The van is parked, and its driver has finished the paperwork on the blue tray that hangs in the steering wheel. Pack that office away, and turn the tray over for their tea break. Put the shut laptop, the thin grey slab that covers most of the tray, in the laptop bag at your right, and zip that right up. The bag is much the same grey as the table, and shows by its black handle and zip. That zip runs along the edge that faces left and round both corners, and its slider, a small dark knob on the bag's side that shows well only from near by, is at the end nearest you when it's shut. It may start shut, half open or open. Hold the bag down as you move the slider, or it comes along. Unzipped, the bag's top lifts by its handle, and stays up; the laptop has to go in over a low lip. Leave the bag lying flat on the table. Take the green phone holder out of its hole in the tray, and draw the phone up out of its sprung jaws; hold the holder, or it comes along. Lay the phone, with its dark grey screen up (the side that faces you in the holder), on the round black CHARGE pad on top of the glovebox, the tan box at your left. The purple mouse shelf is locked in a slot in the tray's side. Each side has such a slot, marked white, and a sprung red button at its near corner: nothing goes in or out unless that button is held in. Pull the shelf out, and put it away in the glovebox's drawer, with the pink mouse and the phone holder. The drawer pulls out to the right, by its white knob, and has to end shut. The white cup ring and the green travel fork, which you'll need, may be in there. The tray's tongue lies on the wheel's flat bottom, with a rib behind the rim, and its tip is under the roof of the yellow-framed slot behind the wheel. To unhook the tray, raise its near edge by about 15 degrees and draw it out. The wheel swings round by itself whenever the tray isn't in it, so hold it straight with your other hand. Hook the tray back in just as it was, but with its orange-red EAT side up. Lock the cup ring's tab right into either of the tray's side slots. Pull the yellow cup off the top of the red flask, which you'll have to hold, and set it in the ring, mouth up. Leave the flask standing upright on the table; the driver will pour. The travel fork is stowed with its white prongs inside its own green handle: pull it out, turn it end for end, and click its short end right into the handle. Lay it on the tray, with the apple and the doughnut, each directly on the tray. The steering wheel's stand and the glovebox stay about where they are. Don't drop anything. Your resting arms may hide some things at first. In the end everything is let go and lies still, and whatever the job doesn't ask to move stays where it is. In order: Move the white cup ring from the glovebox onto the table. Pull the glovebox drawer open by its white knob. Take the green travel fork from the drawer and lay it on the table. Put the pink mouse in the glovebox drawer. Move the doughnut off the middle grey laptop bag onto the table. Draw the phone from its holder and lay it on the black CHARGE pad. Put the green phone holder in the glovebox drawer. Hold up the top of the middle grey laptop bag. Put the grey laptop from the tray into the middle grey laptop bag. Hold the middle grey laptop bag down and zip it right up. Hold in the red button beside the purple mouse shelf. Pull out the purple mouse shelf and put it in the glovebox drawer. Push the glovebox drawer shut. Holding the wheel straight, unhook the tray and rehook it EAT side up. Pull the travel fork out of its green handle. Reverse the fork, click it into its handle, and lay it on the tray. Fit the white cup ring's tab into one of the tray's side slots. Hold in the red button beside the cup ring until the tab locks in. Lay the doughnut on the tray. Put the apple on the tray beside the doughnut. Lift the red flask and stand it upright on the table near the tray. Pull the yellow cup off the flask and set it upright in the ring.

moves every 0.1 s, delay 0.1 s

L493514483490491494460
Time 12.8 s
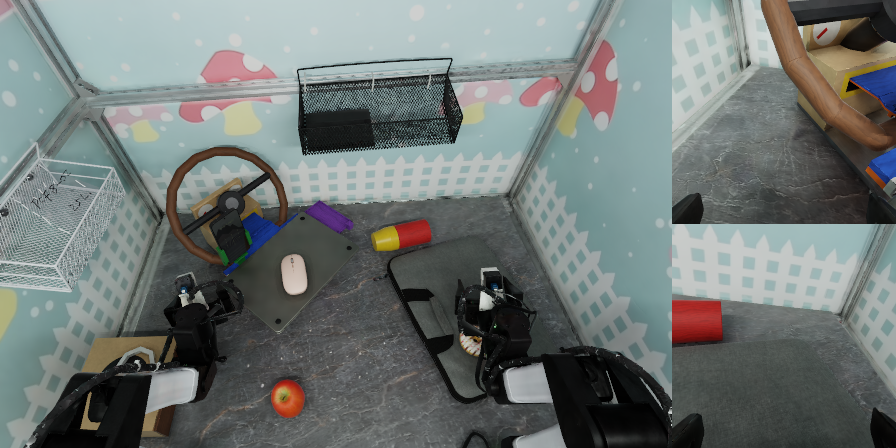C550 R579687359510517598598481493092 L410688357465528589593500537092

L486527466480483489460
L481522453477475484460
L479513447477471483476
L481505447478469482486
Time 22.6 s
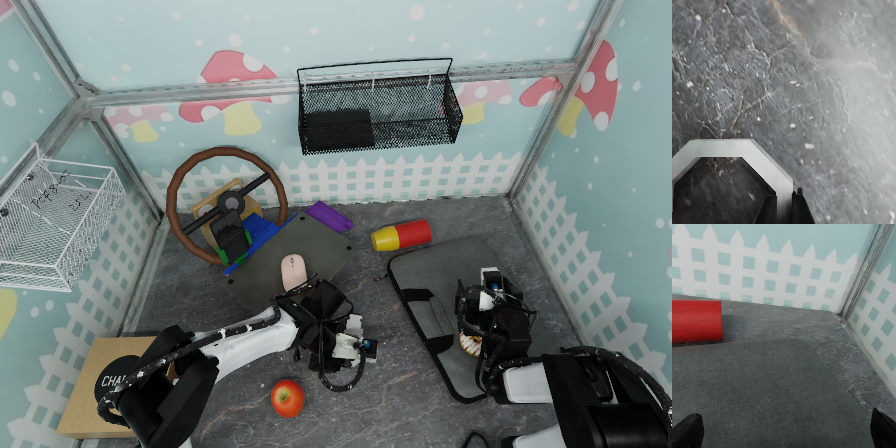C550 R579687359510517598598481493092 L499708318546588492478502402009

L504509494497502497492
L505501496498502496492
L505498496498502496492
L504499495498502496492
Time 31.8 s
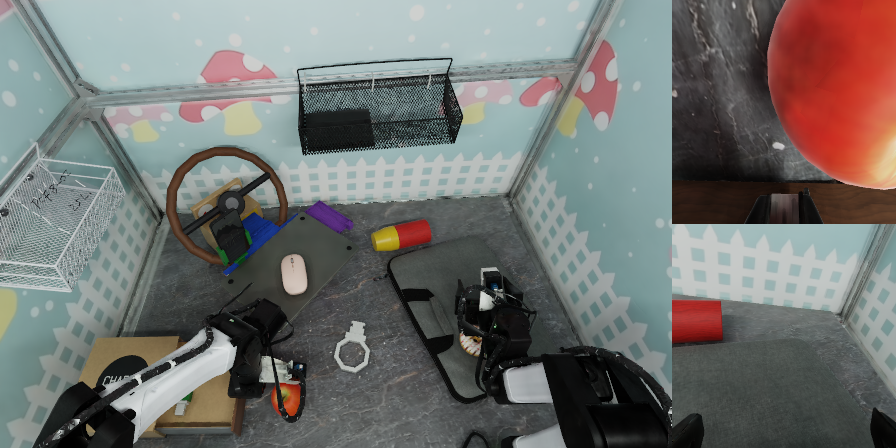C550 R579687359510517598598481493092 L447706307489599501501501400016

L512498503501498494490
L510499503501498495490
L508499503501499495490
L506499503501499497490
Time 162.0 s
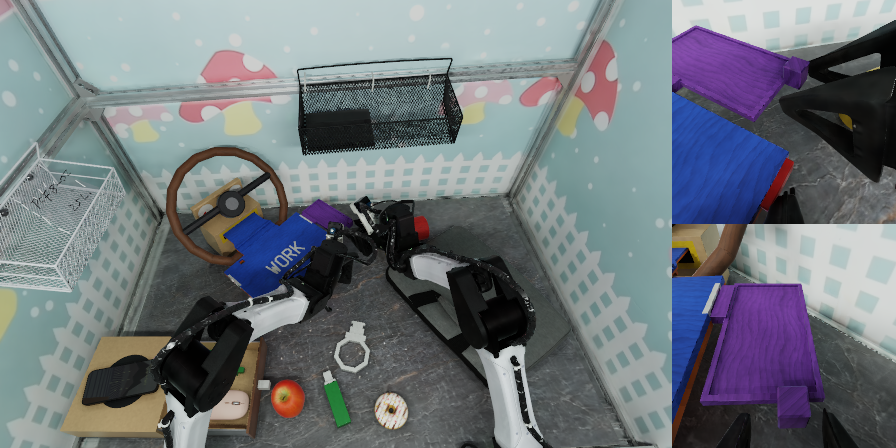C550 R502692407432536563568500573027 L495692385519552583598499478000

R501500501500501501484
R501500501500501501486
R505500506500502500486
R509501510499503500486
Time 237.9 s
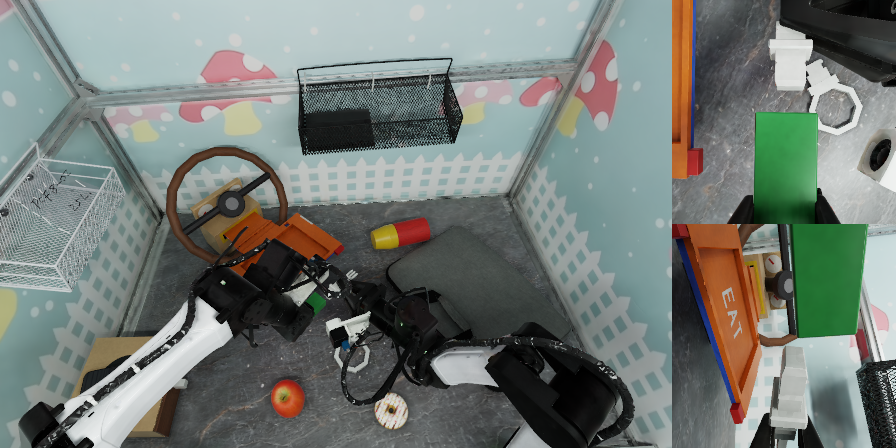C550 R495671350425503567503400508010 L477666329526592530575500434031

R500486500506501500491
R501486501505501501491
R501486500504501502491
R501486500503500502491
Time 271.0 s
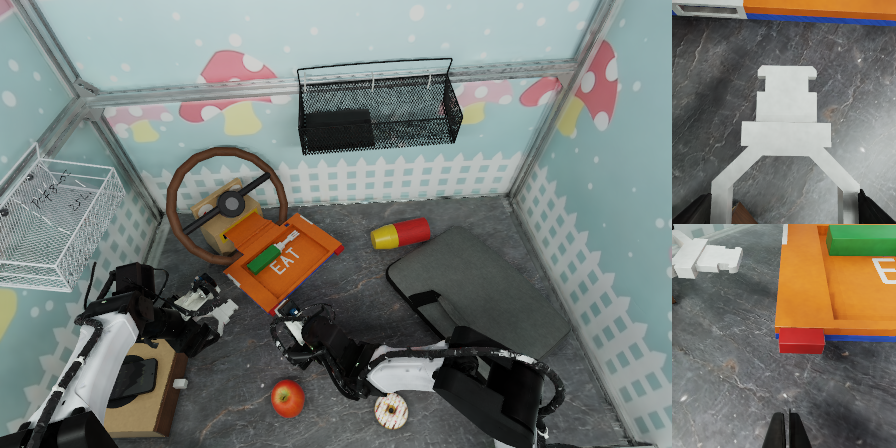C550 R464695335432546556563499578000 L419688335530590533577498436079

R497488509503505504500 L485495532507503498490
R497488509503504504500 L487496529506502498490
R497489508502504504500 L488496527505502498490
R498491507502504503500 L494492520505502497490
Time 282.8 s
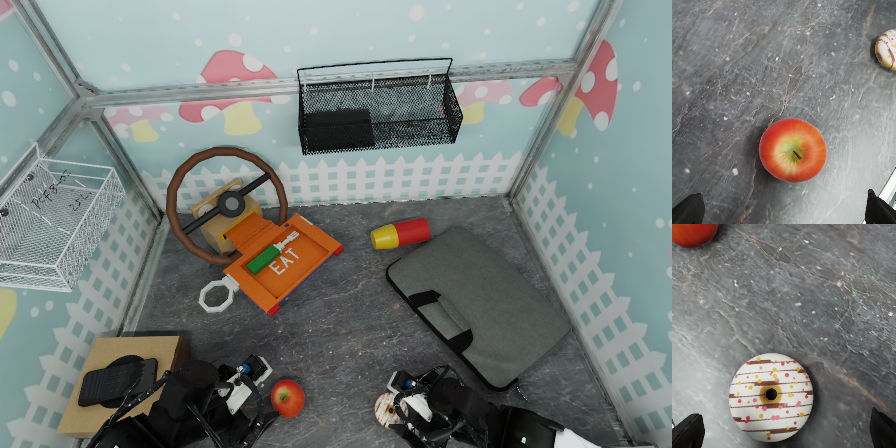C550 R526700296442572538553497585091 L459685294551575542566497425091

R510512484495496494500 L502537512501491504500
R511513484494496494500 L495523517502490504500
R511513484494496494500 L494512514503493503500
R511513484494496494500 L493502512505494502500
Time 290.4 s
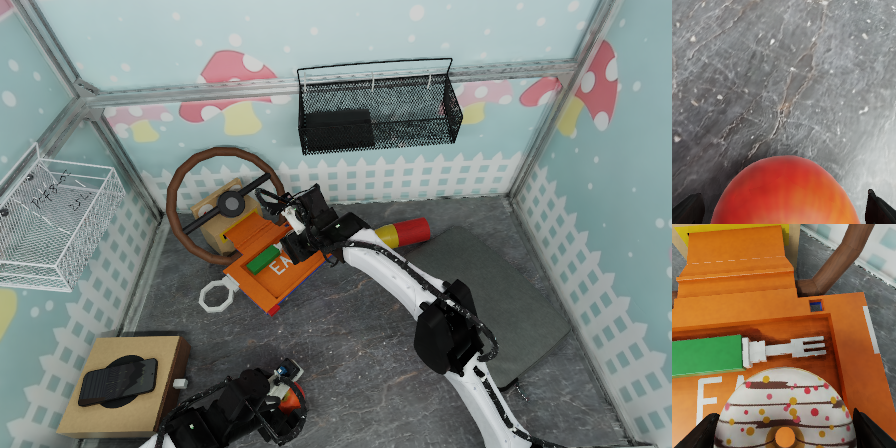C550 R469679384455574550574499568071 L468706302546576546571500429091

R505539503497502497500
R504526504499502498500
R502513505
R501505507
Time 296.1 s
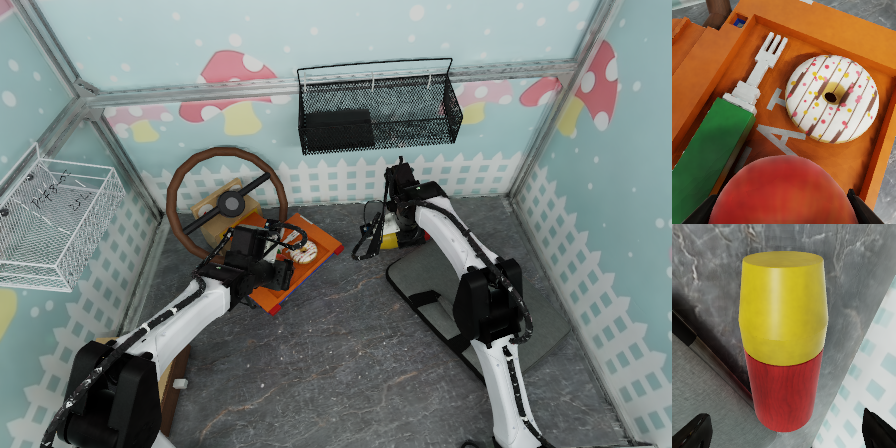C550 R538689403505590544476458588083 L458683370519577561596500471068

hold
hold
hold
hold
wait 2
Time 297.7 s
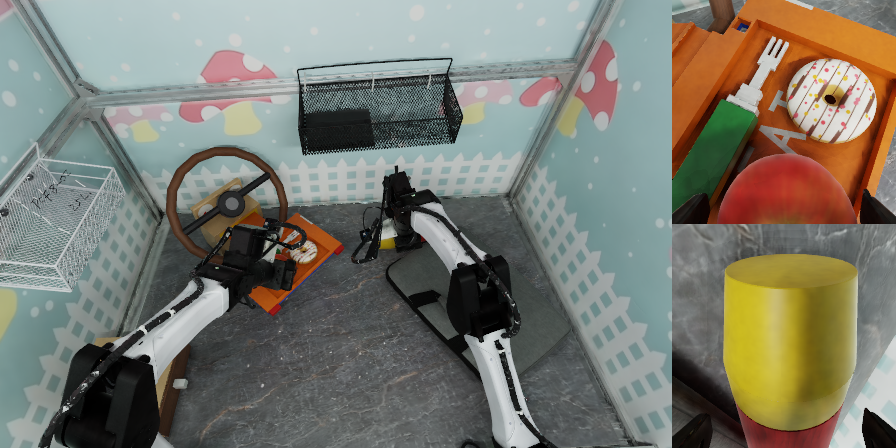C550 R539701408506590543476460588083 L458681369519576562596500471085

R498515517503499502500 L499467451487503495500
R498510512 L508464445480505482500
R499505507501500501500 L516464441473507470500
R499500504 L519475445467507463500
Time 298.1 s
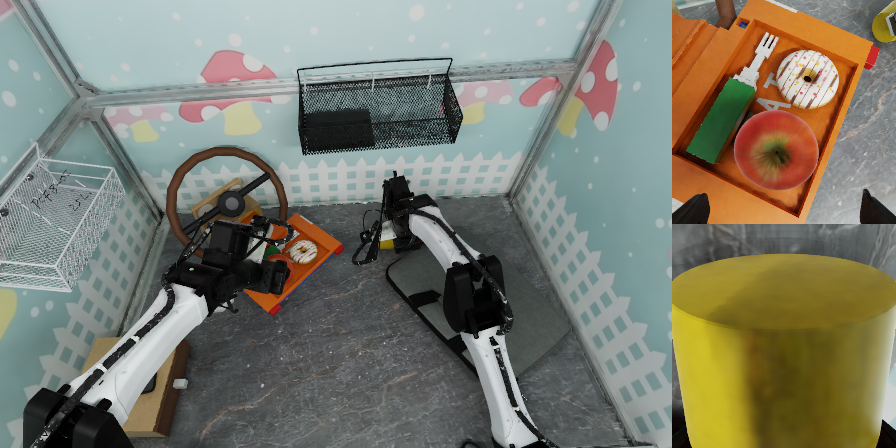C550 R539707411506590544476459588083 L456667358526578557595490470085

R499498503 L523484448464508460500
L525491450463509458500
L526492453463510457500
L525492455462510457500
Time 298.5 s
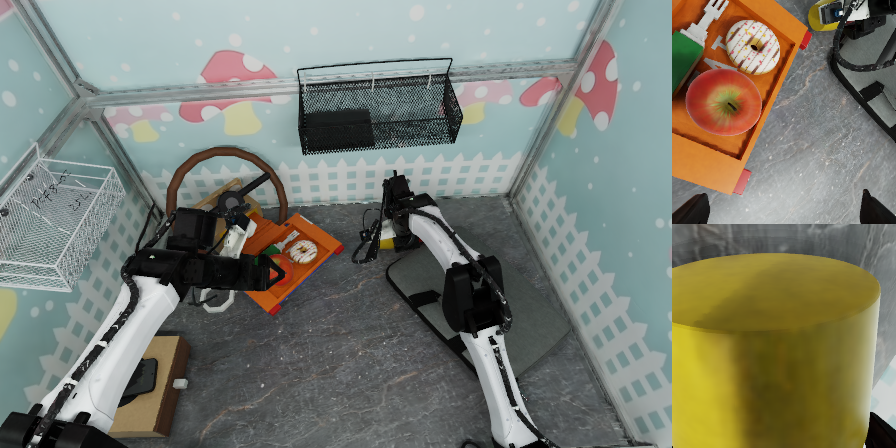C550 R539706412506589545476457587083 L458659347559574532581447475085

L524487457463509456500
L523483459465508456500
L521479461467507456500
L522484469469505459500
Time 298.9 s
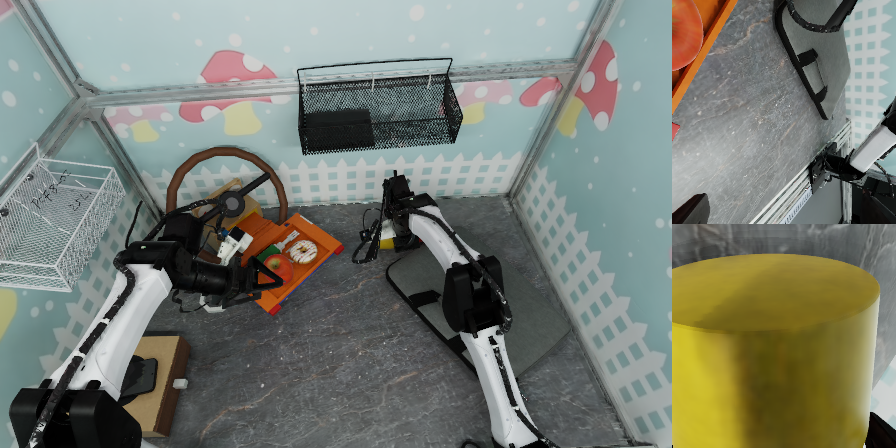C550 R539707412506589545476458587083 L460657339581558511559420491085

L523491475469503461500
L528501479476503473500
R500498501 L532506482482503484500
R500498501 L525501488489503491500
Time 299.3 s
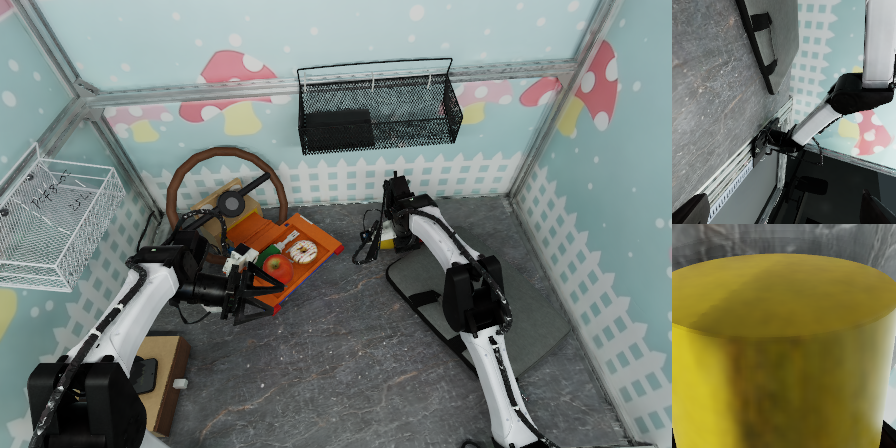C550 R539707412506590544476458588083 L465658333594535498535407510085

R499498501 L516494492494502493500
R500498501 L507490496495500493500
R500498501 L503492496494499494500
R499498501 L503494494494500494500
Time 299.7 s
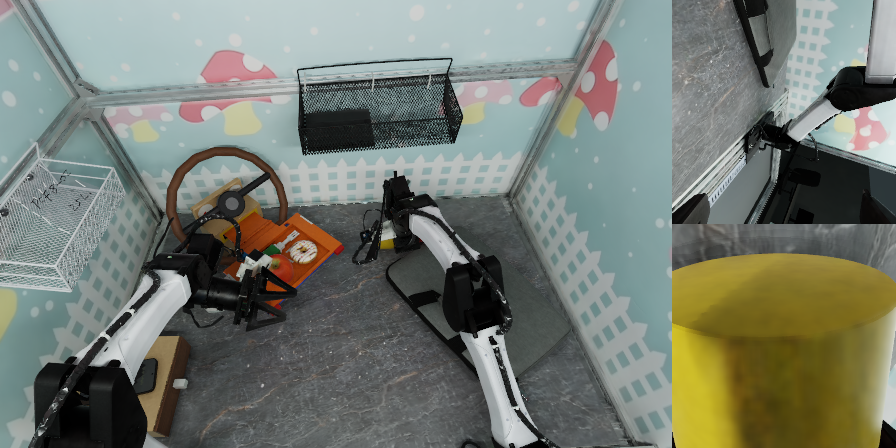C550 R539707412506590544476458588083 L470659332594534495534407511085

R500498501 L503495493493500494500
R500498501 L502496493494501495500
R500498501 L502497495495501497500
R500498501 L501498496497501498500
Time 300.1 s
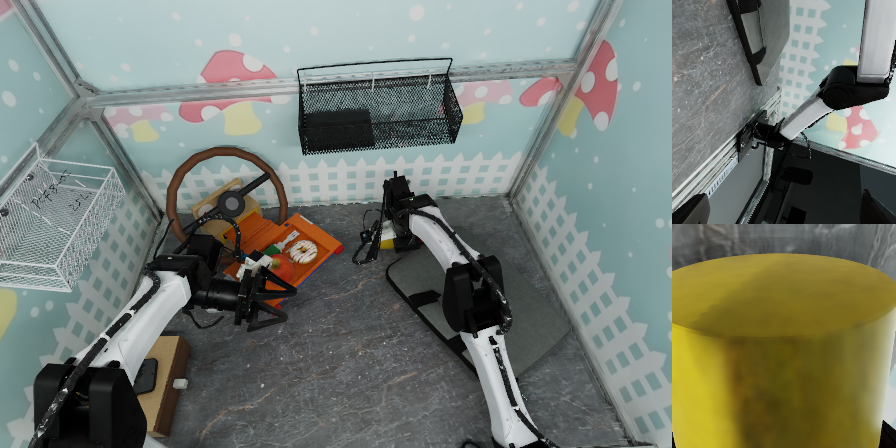C550 R539707412506590544476458588083 L471658331595530494530406514085

R499498501
R500498501
hold
L500502502
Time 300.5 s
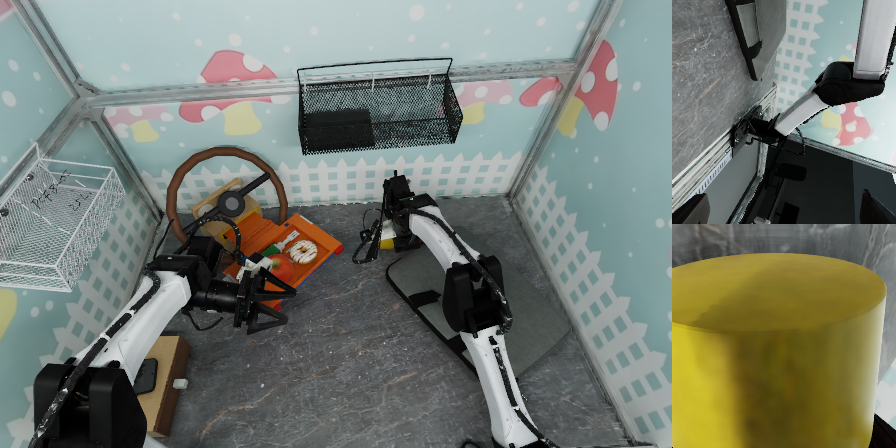C550 R539707412505589545477458587083 L471657330596528493529406516085

L500502502
L500502502
L500501502
hold
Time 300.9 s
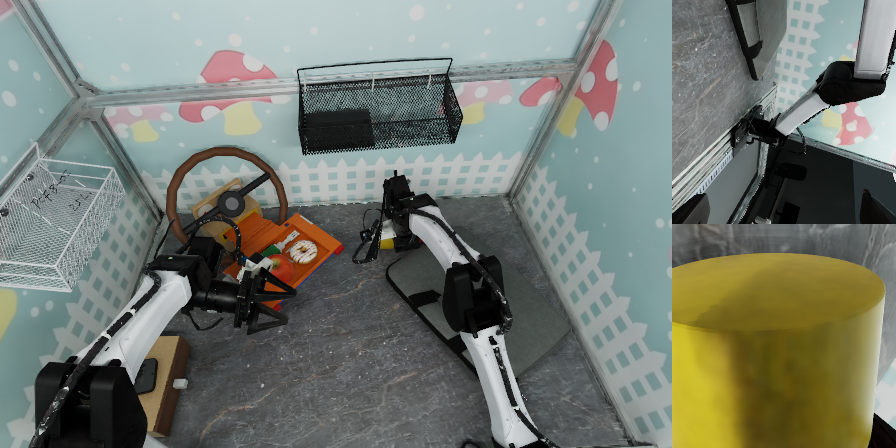C550 R539707412505589545477458587083 L471658330596528493529406516085

hold
hold
hold
hold
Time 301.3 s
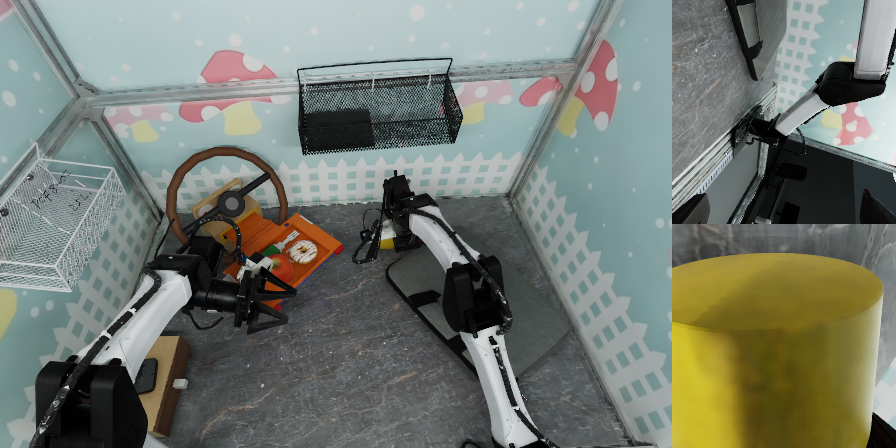C550 R539707412505589545477458587083 L471658330596528493529406516085

hold
R500500499500500500460
R500500499500499500460
R499499502501500501460
R499498505503500501460
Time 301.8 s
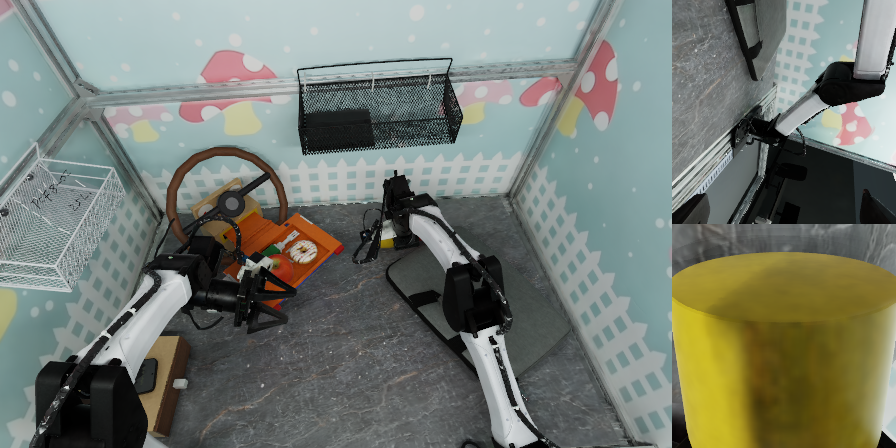C550 R539707412505589544477458588070 L471658330596528493529406516085

R497486508508500502460
R497473511513500504490
R495453511519499506490
R494433512525499508490
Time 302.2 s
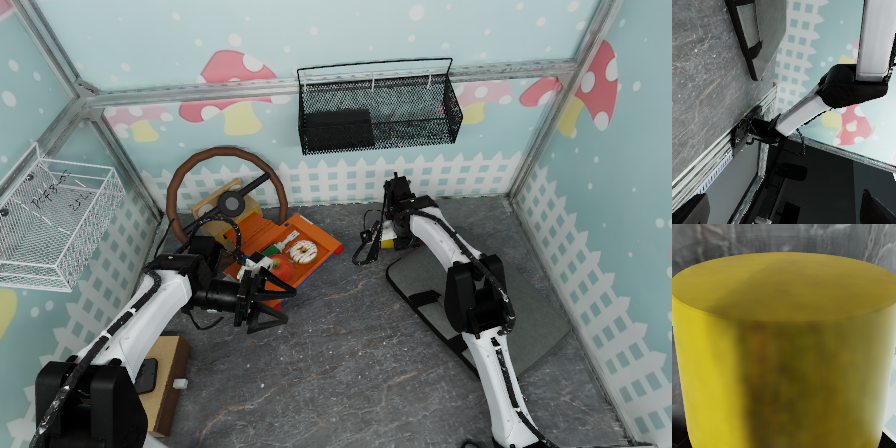C550 R539707412505588547477455586070 L471658330596528493529406516085

R487413506530493513490
R479394502535489518490
R466391482535477524490
R454395467534467528490
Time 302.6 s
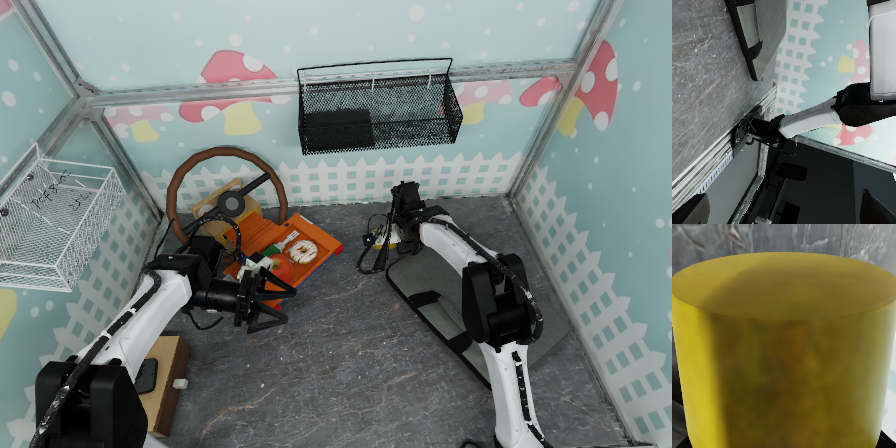C550 R538698406494582557476444579070 L471658330596528493529406516085

R448411449530460530490
R446424440527456530490
R447432435526455530490
R448434432525454531490
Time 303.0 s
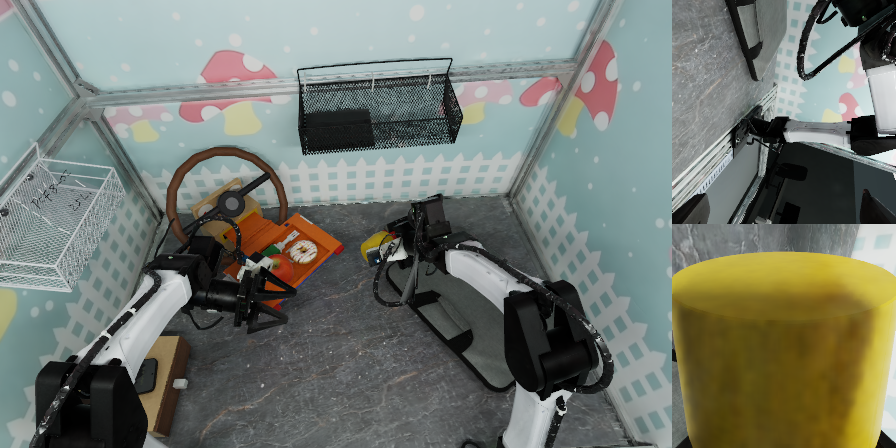C550 R527685387456568559469427561070 L471658330596528493529406516085

R450432430526454532490
R451429428527454533490
R453429425527454533490
R455431421527454533490
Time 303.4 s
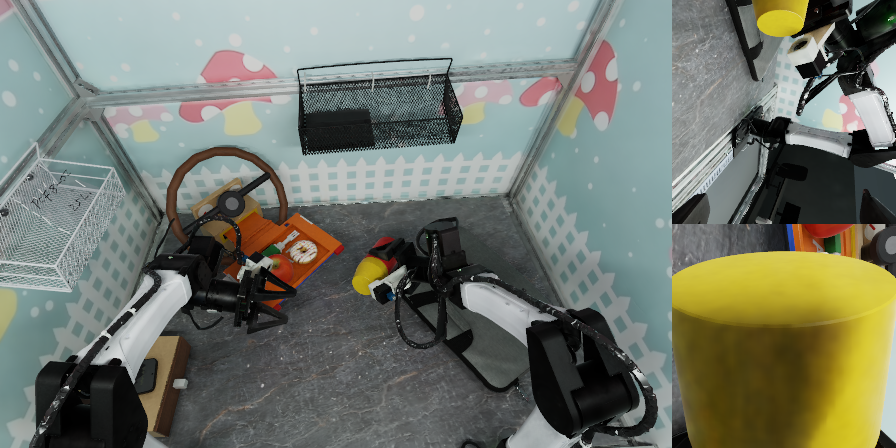C550 R515679366422547541471414543070 L471658330596528493529406516085

R456437420526455531490
R459443420524457529490
R458454440519469523490
R458463458515480518490
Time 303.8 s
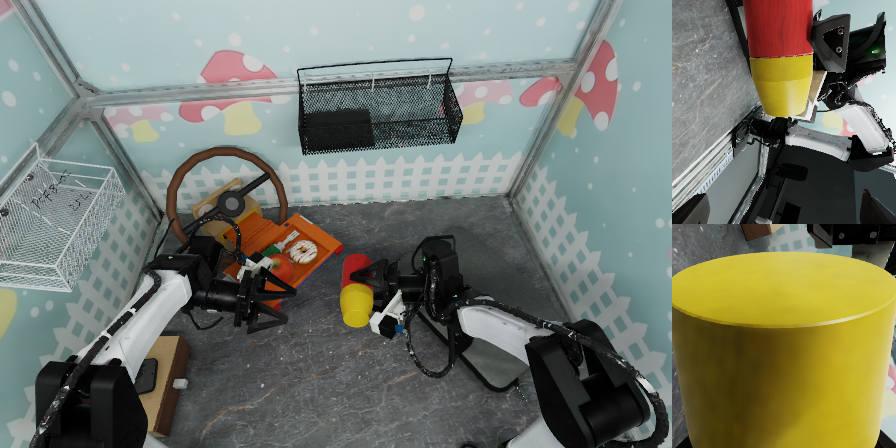C550 R501672345403522513481404522070 L471658330596528493529406516085

R460473474511488512490
R463485483507492508490
R476486492506496506490
R486480500507499506490
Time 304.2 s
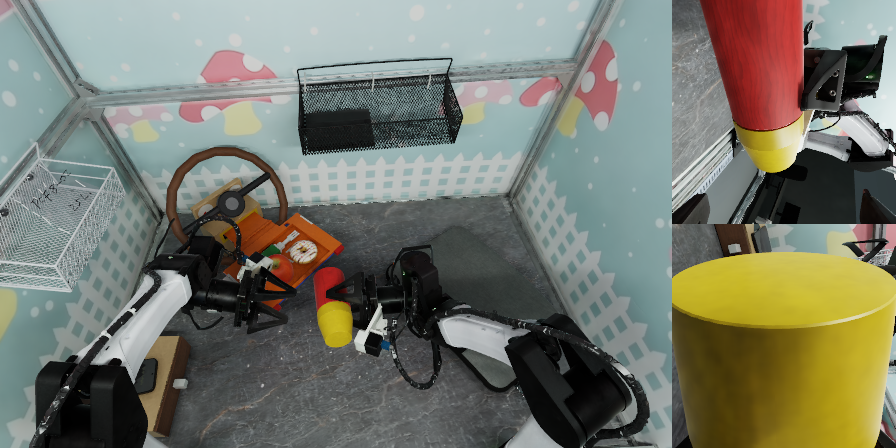C550 R489671336401515499485403517070 L471658330596528493529406516085

R493473504509500507490
R495471504510500507490
R496473503510500507490
R496474502509500507490
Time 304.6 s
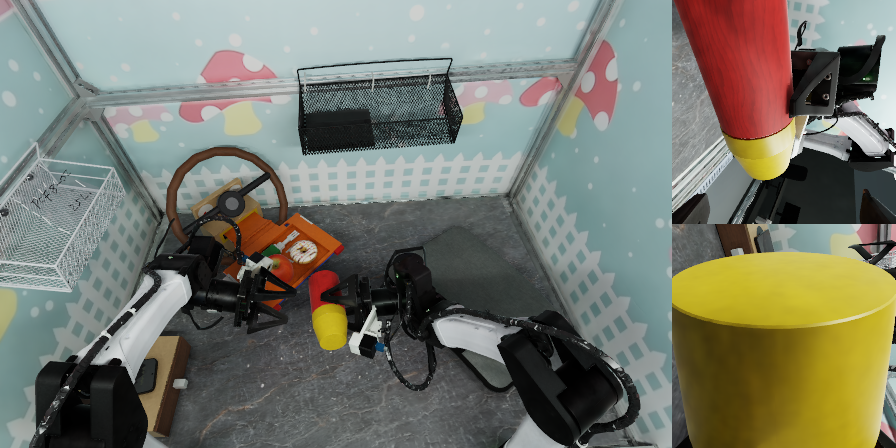C550 R487671336401516498484403518070 L471658330596528493529406516085

R496476502509500507490
R497479501508499506490
R499484500506500504490
R500489499504500502490
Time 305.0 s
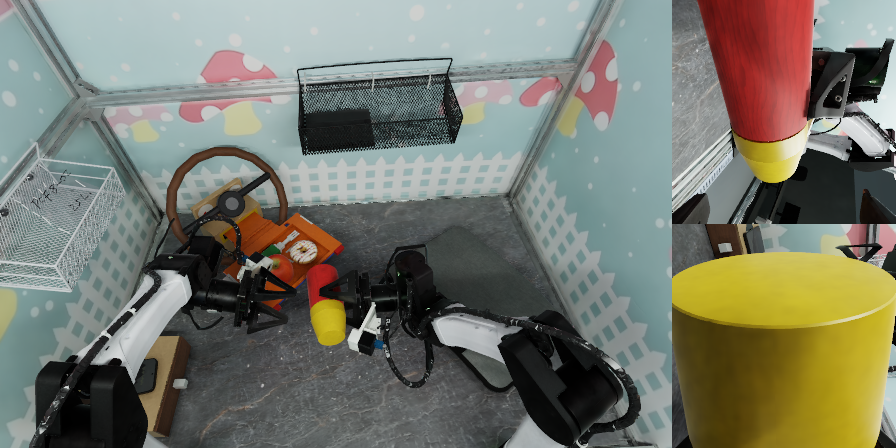C550 R486667337401511499489401511070 L471658330596528493529406516085

R500493498
R500497499
hold
R500502500
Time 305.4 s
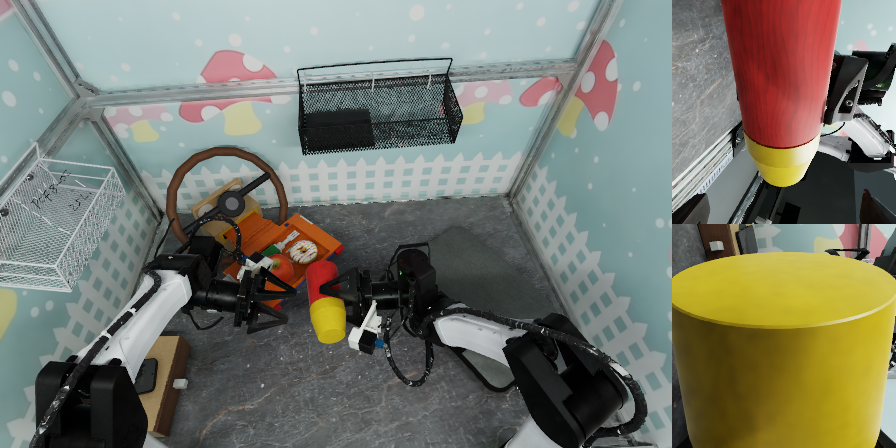C550 R487664337400510499490401509070 L471658330596528493529406516085

R500502500
R500502500
R500502500
R500502500
R500502500
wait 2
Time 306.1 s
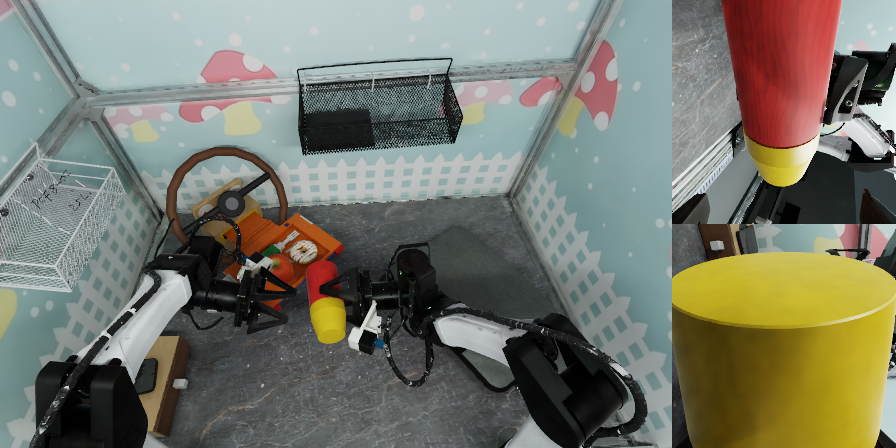C550 R487665337401510499490401509070 L471658330596528493529406516085

hold
hold
hold
hold
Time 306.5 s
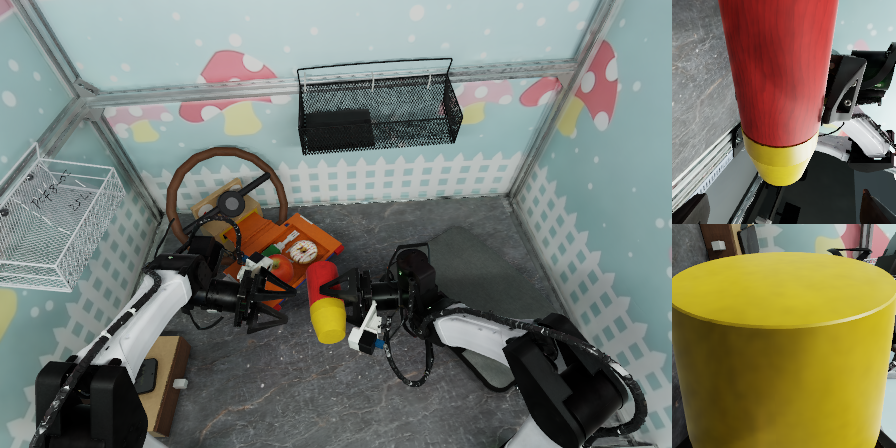C550 R487665337401511499489401509070 L471658330596528493529406516085

L511502508501498500506
L522504515502496500506
L530508512502497499500
L534507506502498499500
L530504504503497499500
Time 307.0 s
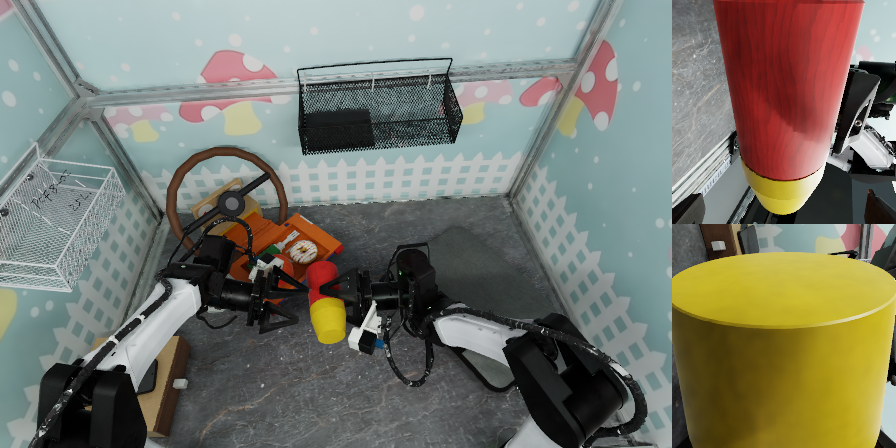C550 R487665337401511499489401509070 L478661332596528493529406519090

L528502503504497499500
L525503499503498499500
L524504495502500500500
L515502496
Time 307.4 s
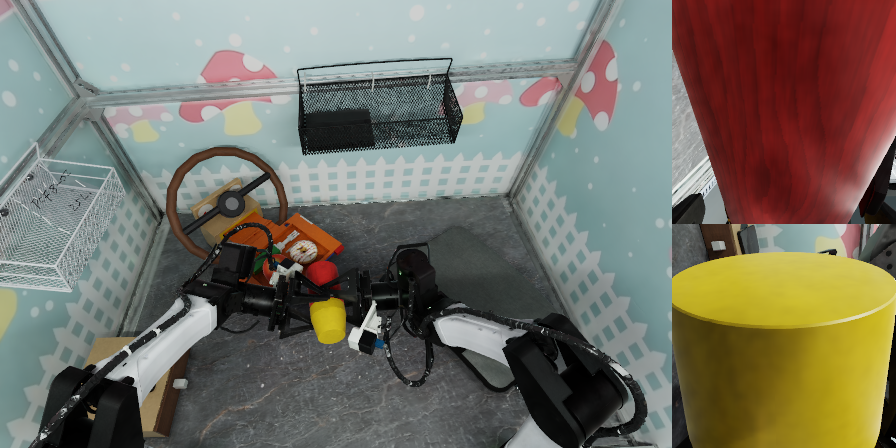C550 R487665337401511500489401509070 L487664330596528492529406520090

L507500499503499500500
R499498497 L503498498503499499500
R499498496 L503499497503500499500
R499498496500497501490 L502498497503500500500
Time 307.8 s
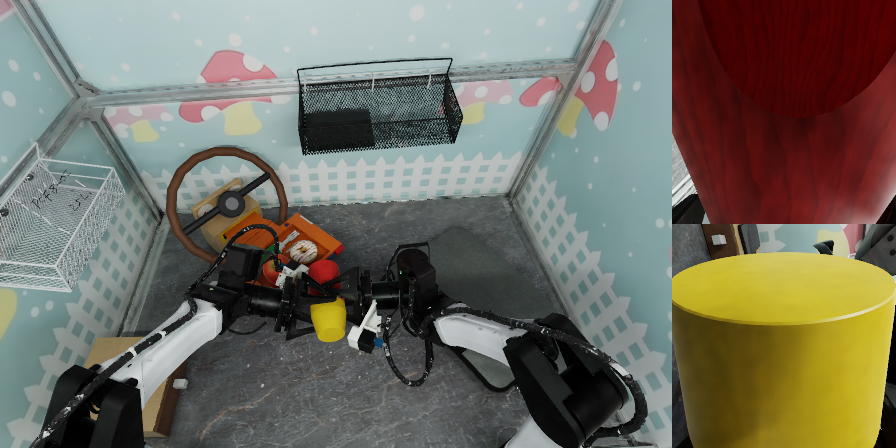C550 R487665338401511502489401510070 L489665331596528492529407520090

R499498496500497501490 L502498497503500500500
R499498496500497501490 L502498497
R499498496 L502499498
R499499497 L501498498
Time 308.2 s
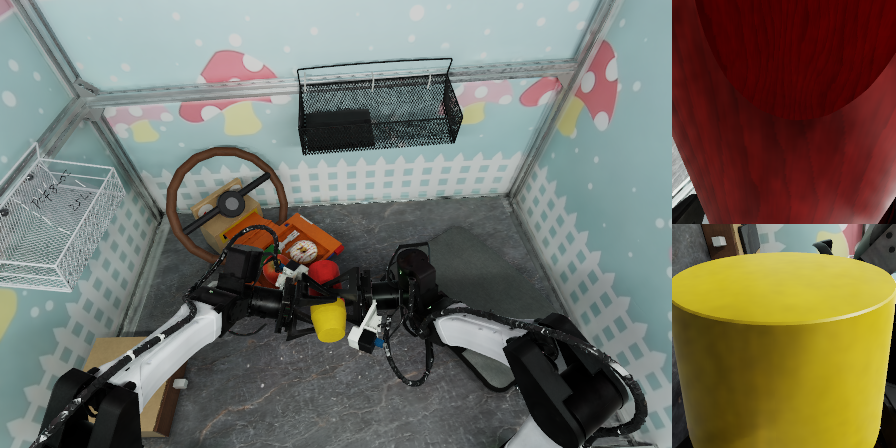C550 R487665338401511501489401510070 L489665330595529494530407519090

R499499497 L501498498
R499499497 L501498498
R499499497 L501499498
R499500498
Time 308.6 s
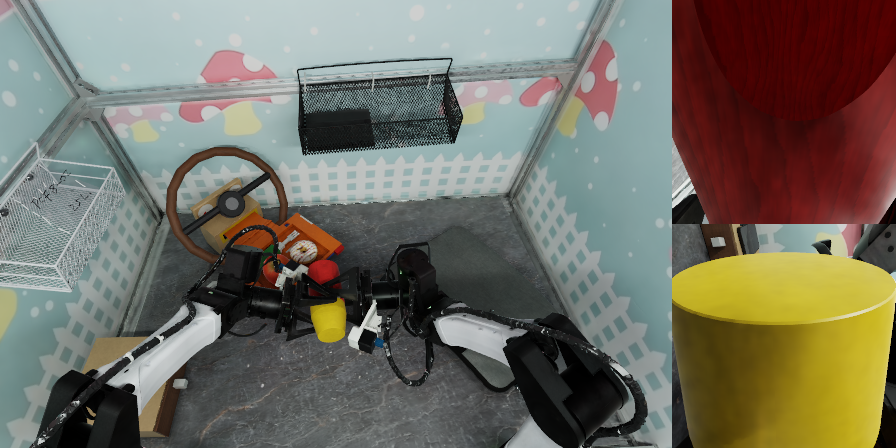C550 R487665338401511501489401510070 L489665330595529494530406519090

R499500498
R499500498
R499500498
R499501498
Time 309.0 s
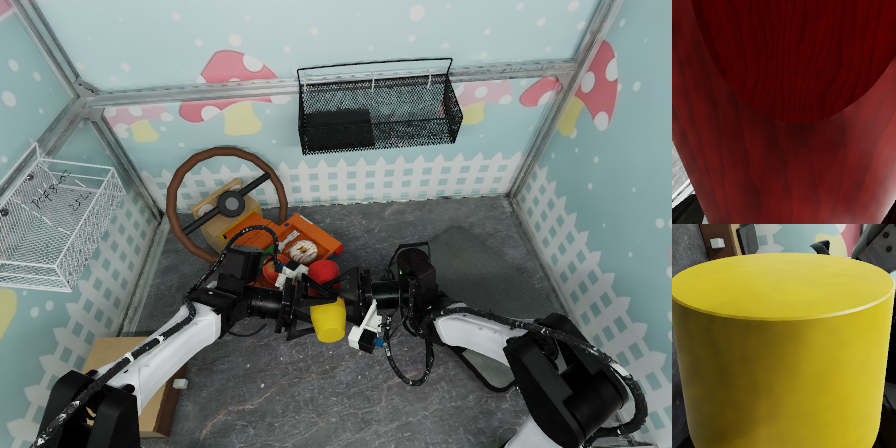C550 R487665338401511500489401510070 L489665330596529494530406518090

hold
hold
hold
hold
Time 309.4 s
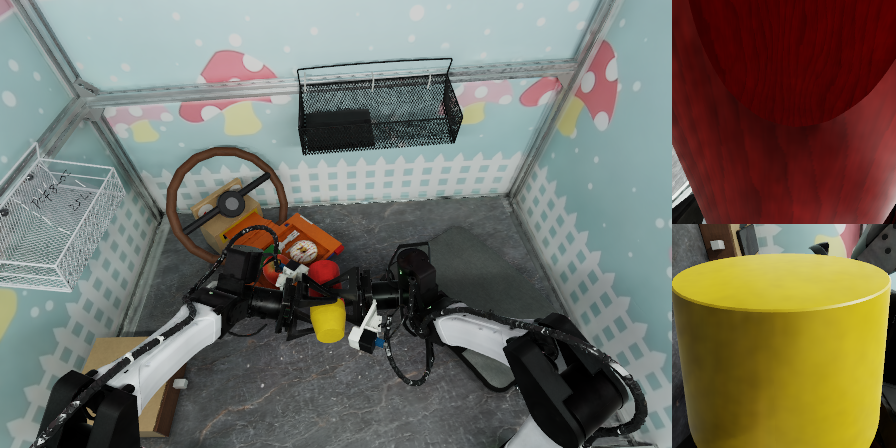C550 R487665337401511500490401510070 L489665330595529494530406518090

L500499500502496500500
L500499501504492501500
L501499502504492501500
R500500503 L501497505502494501500
R501501506500504500490 L501498507501496501500
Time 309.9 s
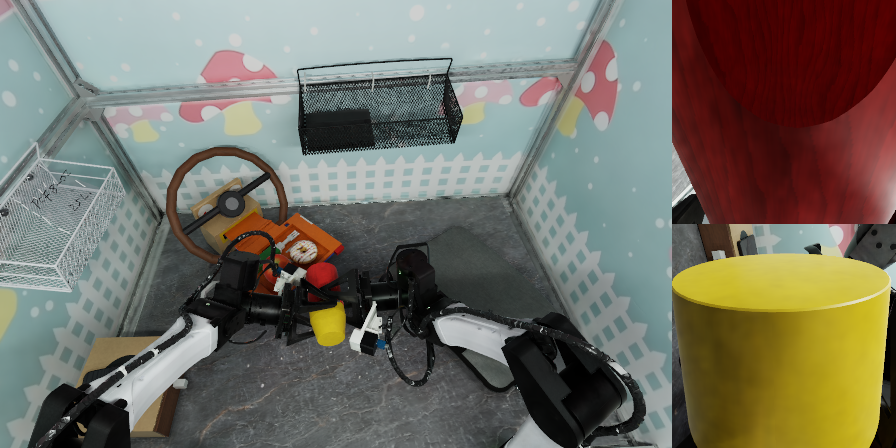C550 R486664336401510496490401510070 L489665328596529499529406516090

R501502506500504499490 L500499506500497501500
R501503505500503499490 L500499506500497501500
R501503504499503499490 L500500505
R501503504499503499490 L499500505
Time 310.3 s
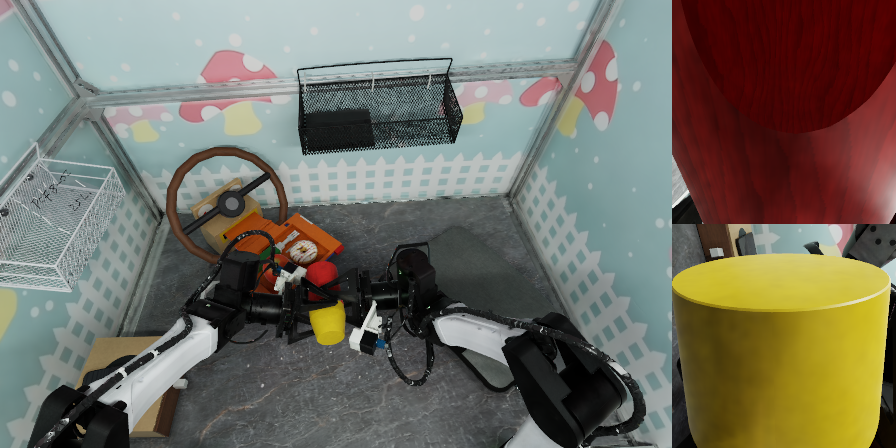C550 R486664336400509497491401509070 L490664329596529500529405515090

R501503503 L499500504
R501503503 L499500504
R501503502 L498500503
R501503502 L498500503
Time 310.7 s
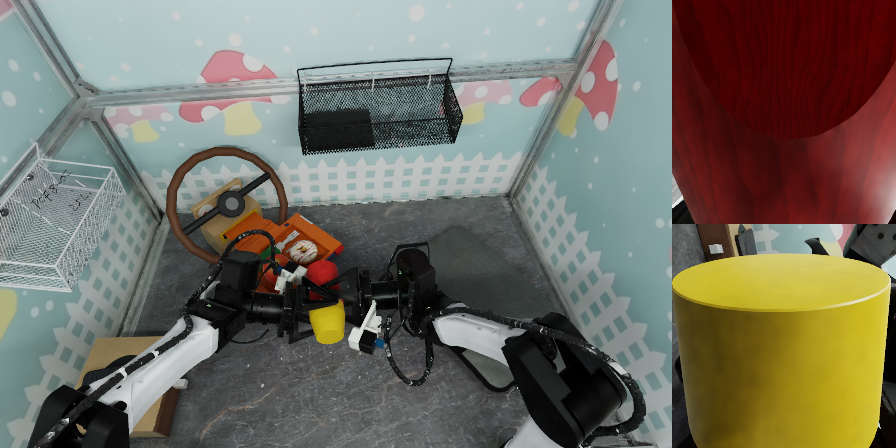C550 R486664337400509498490401509070 L490664329596529500529405515090

R501503501 L498500503
R501502501 L498500503
R501502501 L498500503
R502502501 L498500502
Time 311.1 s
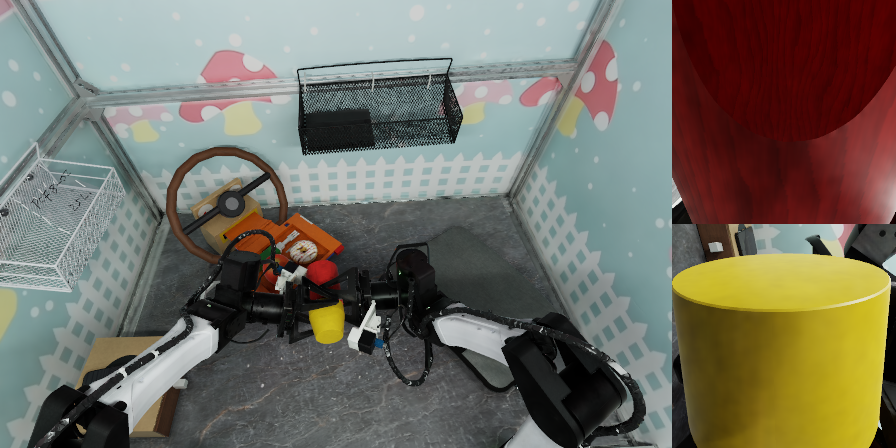C550 R486664337400510499490401509070 L490664329596529501529406516090

R501502500 L498500502
R501502500 L498500502
R502502500
R501502500
R501502500
R501502500 L500500500500500500460
R501503500 L500500500501500500460
R501503499 L500499500500500500460
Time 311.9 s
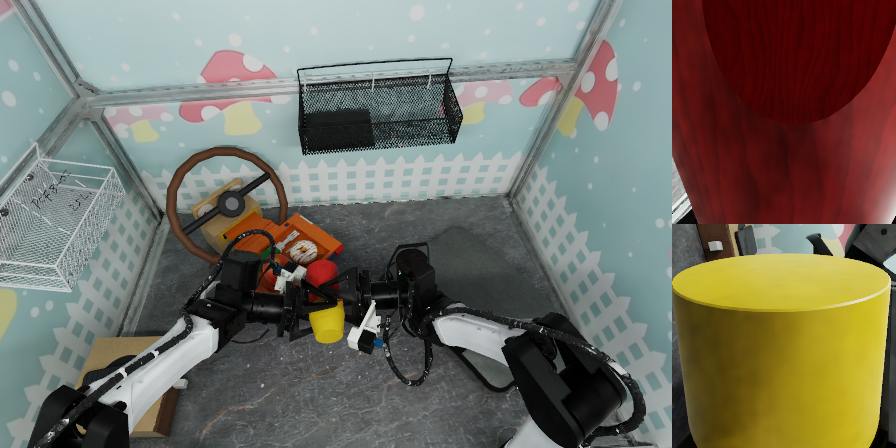C550 R486664337400510499490401509070 L490664330595530501529406516071

R502502499 L500501500500500500460
R501502501 L500500498500500500460
R500501503 L501499495501500500460
R499502506 L502498491
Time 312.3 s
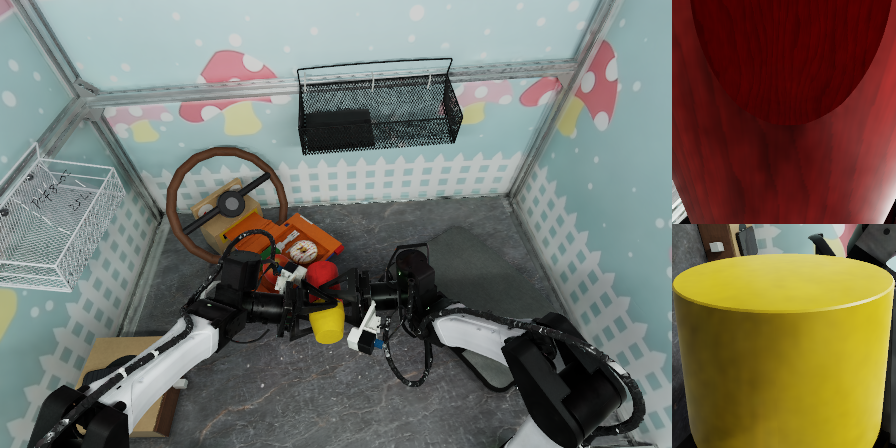C550 R486665337400510499490401510070 L490665330595530501530406517070

R499502509 L502498487
R498503513 L501498483
R498503518 L502497480
R498503522500503499490 L504496476500503497490
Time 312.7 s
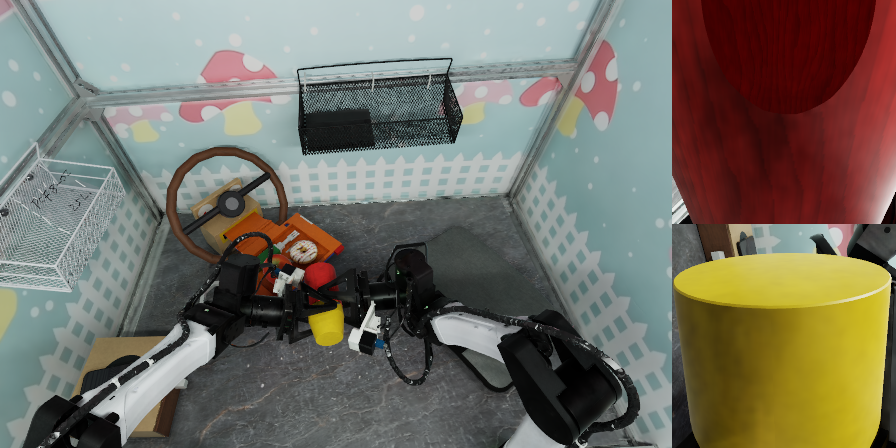C550 R485665336401509494491401509070 L489665329594533505531407517070

R499503527500505499490 L506495472499505496490
R501503528500508498490 L506496473498507496490
R502503528501510498490 L507496475497508495490
R503503521501508498490 L505497484498506496490
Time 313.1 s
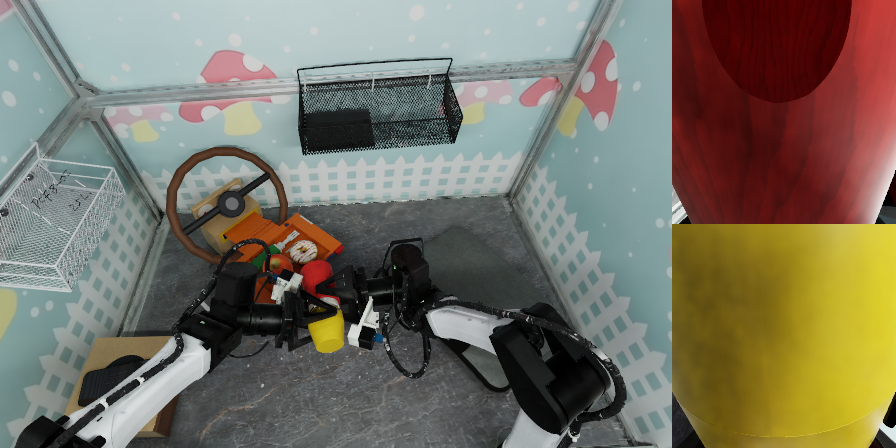C550 R485665339401509493491401510070 L490664325594533507531406515070

R500500513501504499490 L502501489497504497490
R499500510501503499490 L502502490498504497490
R499499510501503499490 L502501490498504497490
R499499508 L502500492499504498490
